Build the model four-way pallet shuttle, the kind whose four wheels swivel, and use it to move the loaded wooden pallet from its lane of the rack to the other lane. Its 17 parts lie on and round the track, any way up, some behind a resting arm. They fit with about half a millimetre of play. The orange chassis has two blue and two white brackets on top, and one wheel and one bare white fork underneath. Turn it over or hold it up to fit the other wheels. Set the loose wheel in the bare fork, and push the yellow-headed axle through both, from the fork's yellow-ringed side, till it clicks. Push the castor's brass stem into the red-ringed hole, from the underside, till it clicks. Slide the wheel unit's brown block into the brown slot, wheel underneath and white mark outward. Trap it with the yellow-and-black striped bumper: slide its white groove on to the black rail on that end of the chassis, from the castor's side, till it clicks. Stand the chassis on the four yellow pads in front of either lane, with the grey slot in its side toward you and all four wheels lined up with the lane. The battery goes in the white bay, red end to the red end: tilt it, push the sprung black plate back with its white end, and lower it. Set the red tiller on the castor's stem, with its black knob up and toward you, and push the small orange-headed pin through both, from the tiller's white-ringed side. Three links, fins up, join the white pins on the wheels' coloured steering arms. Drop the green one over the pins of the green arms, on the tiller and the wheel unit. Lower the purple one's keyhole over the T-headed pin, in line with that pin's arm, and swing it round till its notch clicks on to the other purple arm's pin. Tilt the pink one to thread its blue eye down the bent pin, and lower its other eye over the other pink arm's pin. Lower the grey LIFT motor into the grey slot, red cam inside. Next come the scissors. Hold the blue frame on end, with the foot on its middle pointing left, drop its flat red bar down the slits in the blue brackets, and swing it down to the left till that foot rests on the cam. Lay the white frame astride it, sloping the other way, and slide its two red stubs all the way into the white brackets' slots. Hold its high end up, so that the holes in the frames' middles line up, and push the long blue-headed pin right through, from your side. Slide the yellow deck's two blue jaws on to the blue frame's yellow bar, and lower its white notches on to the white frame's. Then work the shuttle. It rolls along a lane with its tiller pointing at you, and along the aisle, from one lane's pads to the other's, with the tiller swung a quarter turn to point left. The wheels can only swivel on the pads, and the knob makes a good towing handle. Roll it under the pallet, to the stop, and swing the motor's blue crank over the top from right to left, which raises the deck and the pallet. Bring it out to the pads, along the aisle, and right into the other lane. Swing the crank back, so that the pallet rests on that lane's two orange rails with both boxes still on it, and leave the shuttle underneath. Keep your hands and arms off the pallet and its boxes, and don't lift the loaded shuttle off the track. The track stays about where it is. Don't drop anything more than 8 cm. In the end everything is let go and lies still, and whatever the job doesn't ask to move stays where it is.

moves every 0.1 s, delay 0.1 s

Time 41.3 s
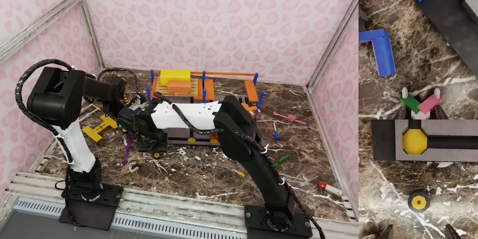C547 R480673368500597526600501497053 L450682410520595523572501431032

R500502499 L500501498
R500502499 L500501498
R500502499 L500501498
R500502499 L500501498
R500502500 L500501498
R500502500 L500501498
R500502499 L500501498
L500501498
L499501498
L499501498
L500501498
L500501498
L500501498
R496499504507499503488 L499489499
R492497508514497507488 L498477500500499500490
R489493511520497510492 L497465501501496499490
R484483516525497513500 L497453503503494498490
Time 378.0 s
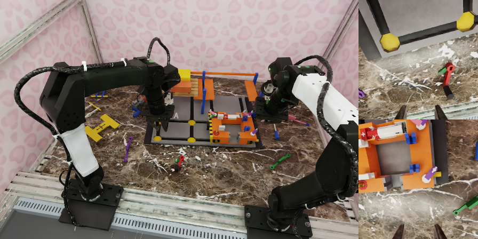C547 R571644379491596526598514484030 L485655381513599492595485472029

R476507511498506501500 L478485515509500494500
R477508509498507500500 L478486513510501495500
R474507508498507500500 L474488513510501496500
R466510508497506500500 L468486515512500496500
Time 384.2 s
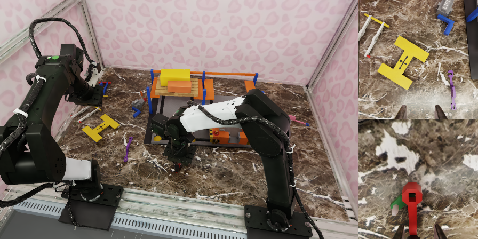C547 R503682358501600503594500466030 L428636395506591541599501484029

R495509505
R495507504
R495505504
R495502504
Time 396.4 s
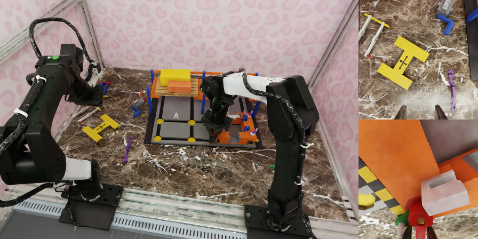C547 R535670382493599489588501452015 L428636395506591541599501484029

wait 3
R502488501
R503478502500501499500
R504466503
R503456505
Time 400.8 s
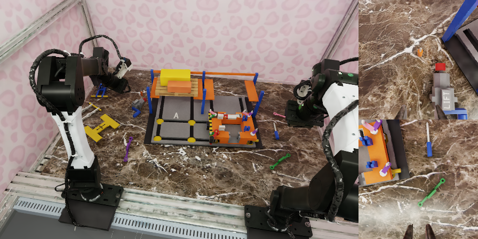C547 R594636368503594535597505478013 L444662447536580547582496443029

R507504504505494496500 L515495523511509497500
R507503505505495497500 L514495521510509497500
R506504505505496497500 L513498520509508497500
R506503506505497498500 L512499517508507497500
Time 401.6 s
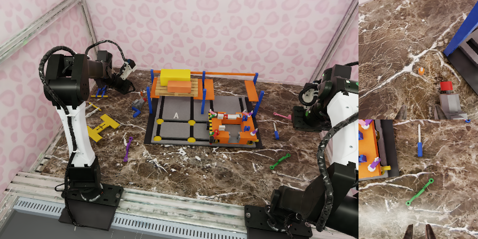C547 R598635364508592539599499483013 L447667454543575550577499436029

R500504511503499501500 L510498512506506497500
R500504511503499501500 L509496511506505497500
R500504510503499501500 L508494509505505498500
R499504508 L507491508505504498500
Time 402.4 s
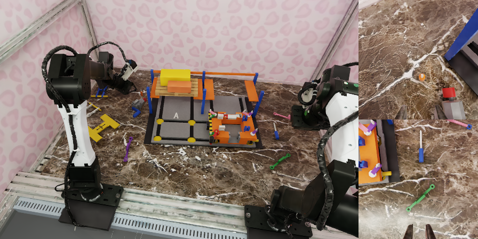C547 R598636367507591542599500484013 L449668456545573551575500434029

L505496504503503499500
L503499501
hold
hold
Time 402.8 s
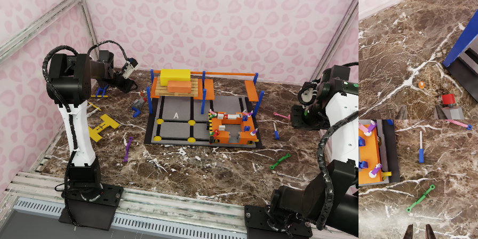C547 R598636367507591542599500484013 L450666458547571552573502432029

hold
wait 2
L505508505499501500500
L509515510499503500500
L509515510500503500500
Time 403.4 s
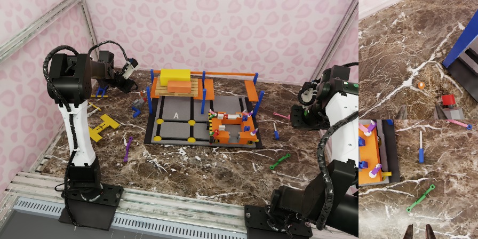C547 R598636367507591542599500484013 L451667458548571552573501431029

L509514508
L507508508501502500500
L507506510
L506504508
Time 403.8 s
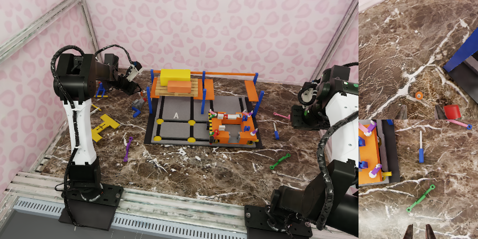C547 R598636367507591542599500484013 L454673461549572549571501429029

L505504505
L504504505
L504504507
L503504505
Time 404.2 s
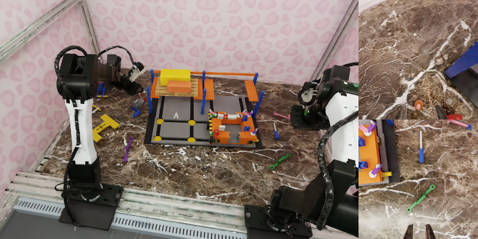C547 R598636367507591542599500484013 L456674462550571549569501428029

L502504505
L502504505
L501503505
L500502503
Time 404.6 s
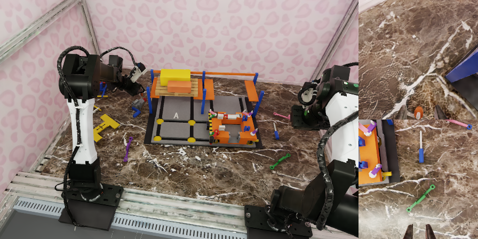C547 R598636367507591542599500484013 L457676464550571549569502427029

L499500502
L498499502
L498499502
L498499502
L498500502
L498500501
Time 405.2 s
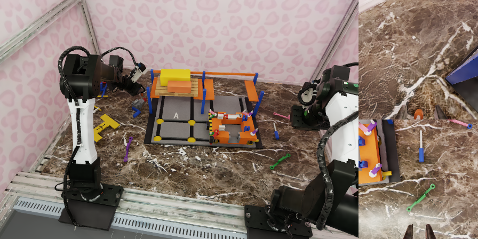C547 R598636367507591541599500484013 L457676464550571549569501428029

hold
hold
L499501500500499500471
L500500500500500500471
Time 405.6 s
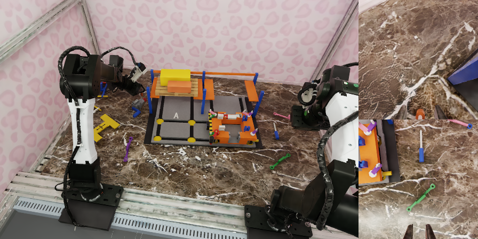C547 R598636367507591541599500484013 L457676464550571550570501429021

L500500499500500500489
hold
hold
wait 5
R490500508502494500521 L500489499
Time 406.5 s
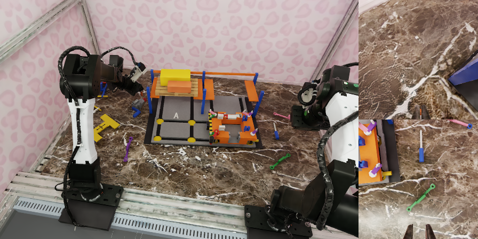C547 R598636367507591541599500484013 L457676465549571550570501429003

R479500517504489501521 L500476499
R467499524507483502513 L500467495497498499498
R462496530510481502500 L501458491495496498498
R469495528510484502500 L502457492496495497498
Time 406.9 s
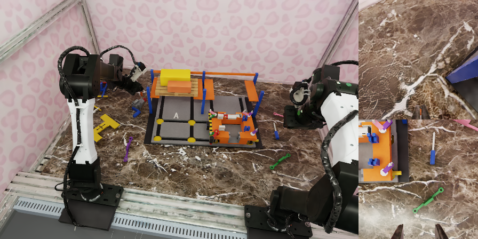C547 R592637370501591542600501495033 L457675463549573548571499429003

R467493527511484503500 L503456488494494496498
R464493527511483504500 L503460484492493496498
R465493524510484504500 L502466484491493496498
R462492523510483504500 L501465482491492496498
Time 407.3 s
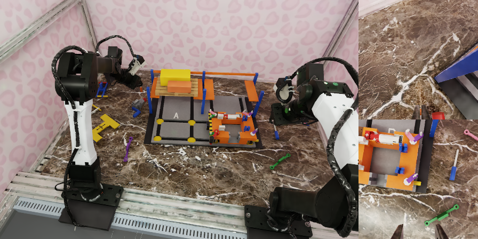C547 R581637375492588547599503512033 L458665461549574546574493433003

R459492522511482504500 L501463480491492496498
R461492519510483504500 L501466481491492497498
R459491517510483505500 L501464480492492497498
R456490516511482505500 L501464478491492497498
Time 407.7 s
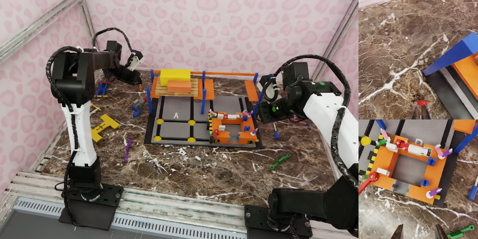C547 R570637379481585549596505528033 L458659456548576543578484440003

R458490514510483505500 L500468478491493497498
R456490511510482506500 L500467477491492497498
R454489510510482506500 L500467475491492497498
R456489508510482506500 L500470476492493497498
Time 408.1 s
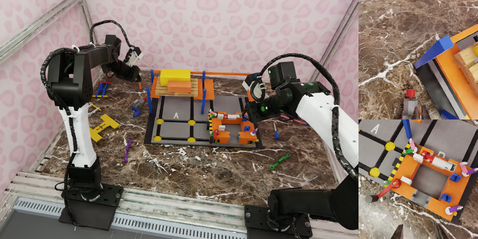C547 R558637381470582550590506544033 L459652451547579540582477447003

R454488505510482507500 L500468475492492497498
R453488503510481507500 L499468474492492497498
R454488502510482507500 L499470475492493498498
R453487499510481508500 L499469473492492498498
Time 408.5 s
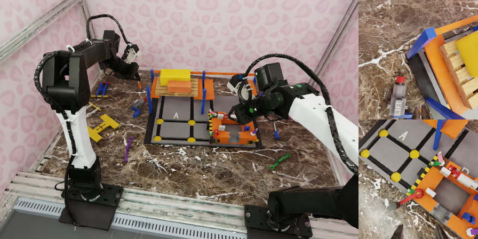C547 R545636380458578547581508559033 L459646445547580537585471455003

R453487497510481508500 L499470471491492498498
R458487497509483508500 L499474472492493498498
R460486496509484508500 L498471469491492498498
R462486496508486507500 L498470465490491498498
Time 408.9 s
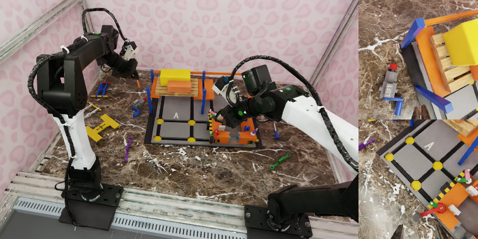C547 R534635377447574542569509571033 L459640439546582534587466463003

R465487495508487507500 L497468461489490498498
R469487496507488507500 L497467458488490498498
R479488499506492506500 L497469456488489498498
R485489502506494505500 L497472455487489498498
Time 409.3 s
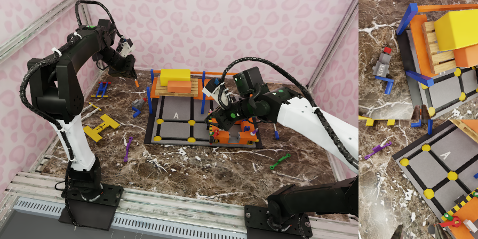C547 R526634374441571538561509579033 L459632430545584531589462474003

R489490503505495505500 L505480456483489495498
R490490503505496504500 L513485460481488493498
R491491503505496504500 L522491465477488491498
R491491503505496504500 L528494467475488489498
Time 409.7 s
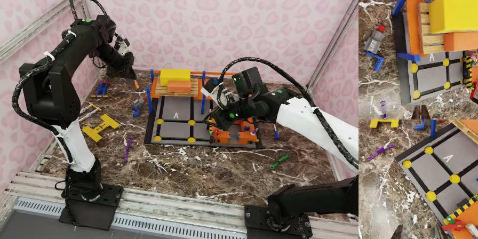C547 R524634374439570538560509580033 L461627421546586524589456489003

R492492503504497503500 L530493469474488488498
R495494501503498502500 L530498470472487488498
R497496501 L529501469470487489498
R499498501 L529499469469487490498
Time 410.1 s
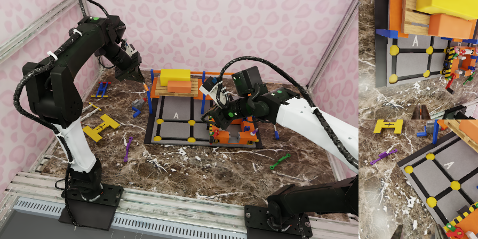C547 R523632375437567539558507581033 L470626414552584512584446508003

L528496469469487492498
L528495468469487493498
L526495467468487494498
L525495466467487495498
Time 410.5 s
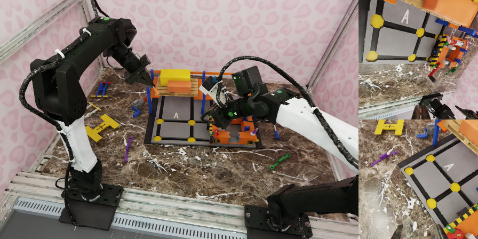C547 R522632375436566539557507582033 L480626407558581498578445530003

L523494467467487497498
L523494466467488498498
L523496466466488499498
L523499468466488500498
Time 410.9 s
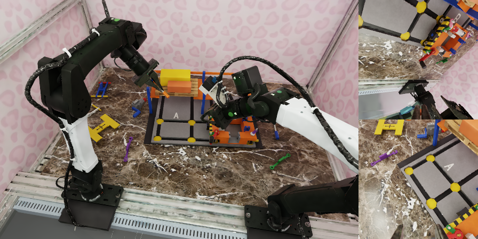C547 R522632375436566539557507582033 L488625400562577484572453551003

L524508473467489500498
L525515478469491500498
L525522480469492501498
L525527480470492501498
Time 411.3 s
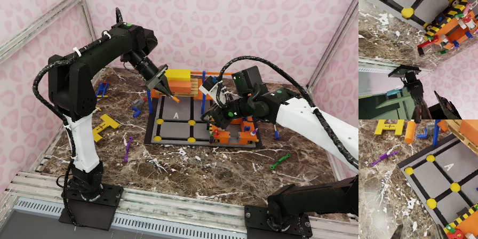C547 R522632375436566539557507582033 L496628394564572472567467567003

L524527479470492502498
L522523479472493502498
L517515483477494501498
L513513483479495502498
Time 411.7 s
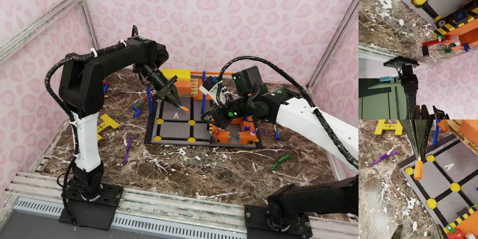C547 R522632375436566539557507582033 L504638390564566461563483575003

L509511483481495502498
L508511483481496503498
L506510483482497503498
L504508486484497503498
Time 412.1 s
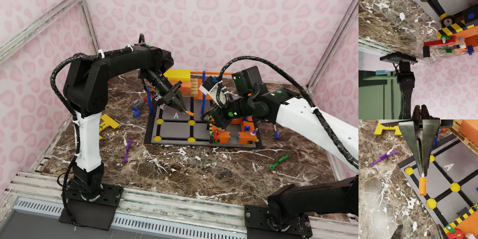C547 R522632375436566539557507582033 L507641388565562457561491579003

L502507485485498502498
L501506485485498503498
L502507484484498503498
L502507484484498503498
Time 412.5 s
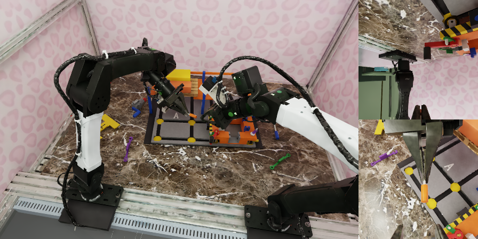C547 R522632375436566539557507582033 L509643387566560455560495580003

L501506484485498503498
L499504486487498503498
L498502488488499503498
L497501489489499502498
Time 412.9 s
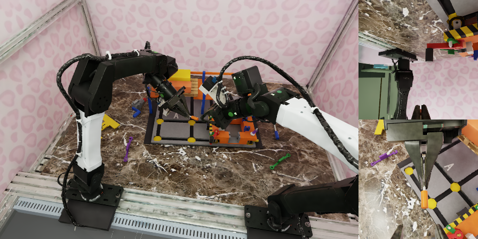C547 R522632375436566539557507582033 L511645386566559453559498580003

L497501489489499502498
L496500488489499502498
L496500488489499502498
L496500489490499503498
